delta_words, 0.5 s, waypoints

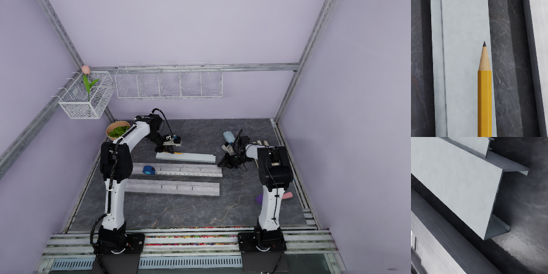R 77 847 492, -78 62 4, 62 77 16, 0. L -186 804 554, 51 86 -6, -13 1 -99, 6. Camera 877, 0 77 63, 100 0 0

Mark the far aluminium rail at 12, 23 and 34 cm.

R right 3 down 10 near 5 tipnear 1 tipright 2 L right 13 down 2 away 8 tipnear 1 ccw 3 tipright 5 close 6
